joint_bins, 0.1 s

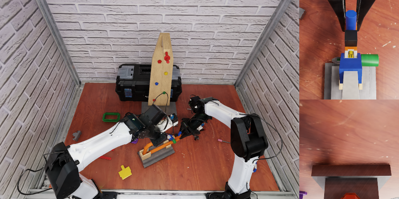R joints 18 112 80 -65 -36 78, 292 -110 74, -27 54 -80, -90 -45 0, 16. L joints -49 87 73 -42 8 11, 241 -5 180, 26 -51 -82, -89 -46 1, 27. Camera -116 65 887, 63 -1 -78, 1 -100 1

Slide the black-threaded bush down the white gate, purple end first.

128 128 128 128 128 128 0 128 129 128 130 128 128 48
